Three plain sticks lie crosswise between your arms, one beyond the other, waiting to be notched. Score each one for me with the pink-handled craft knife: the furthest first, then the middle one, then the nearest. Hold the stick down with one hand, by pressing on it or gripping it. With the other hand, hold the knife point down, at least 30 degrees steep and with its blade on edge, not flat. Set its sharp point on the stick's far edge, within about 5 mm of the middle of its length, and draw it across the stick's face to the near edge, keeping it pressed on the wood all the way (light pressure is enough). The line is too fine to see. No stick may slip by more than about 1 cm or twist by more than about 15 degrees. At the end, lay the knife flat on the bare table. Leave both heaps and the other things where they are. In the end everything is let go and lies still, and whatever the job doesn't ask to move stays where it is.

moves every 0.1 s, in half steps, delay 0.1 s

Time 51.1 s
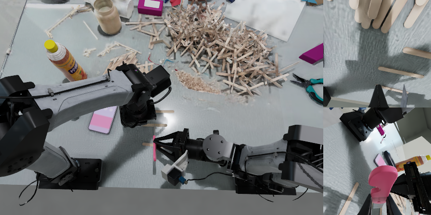C573 R496658271406527518488420558023 L483670288499598482598505518000

L508496506
L506496505
L506496505
L506496505
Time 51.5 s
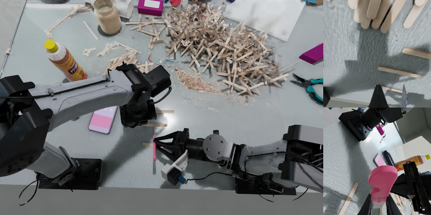C573 R496658271406527518488420558023 L484670288499598482598504519000

L506496505
L506496505
L503496503
hold
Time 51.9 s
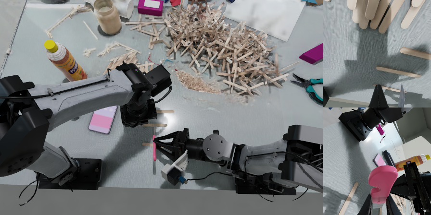C573 R495658271406527518488420558023 L484669289500598482598503519000

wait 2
R497504503 L502508501
R494508508 L504516501
R492514515499500496490 L507532502
R489520520498500492490 L507544502
R491518513498498494490 L504546499
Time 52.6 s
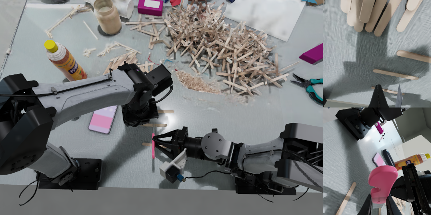C573 R494657274406527520490420559023 L486672290501599483598503520000

R495524504498496492490 L501542496
R501530496497496490490 L496534493
R503524495500496492490 L494530494
R501518496500496494490 L481534487497502509500
